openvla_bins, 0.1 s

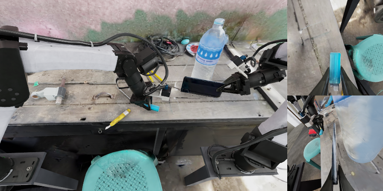R 323 -29 547, -89 25 38, 24 -46 85, 9. L 23 42 539, 39 68 62, -27 73 -63, 23. Camera 483, 1 -64 -77

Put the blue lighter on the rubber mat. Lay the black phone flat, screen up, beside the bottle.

129 127 128 129 129 131 6 128 128 127 127 128 128 43
